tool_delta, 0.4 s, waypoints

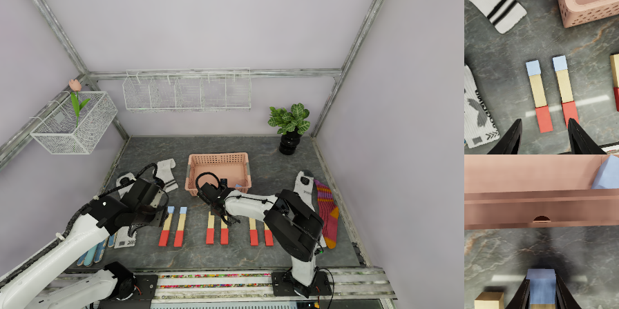R -39 770 330, -1 92 39, 100 1 1, 26. L -271 657 255, 8 93 36, 98 -1 -21, 50. Camera 790, 0 77 64, 100 0 0

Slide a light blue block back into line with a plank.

R497500500499498500519 L501500500501501500501
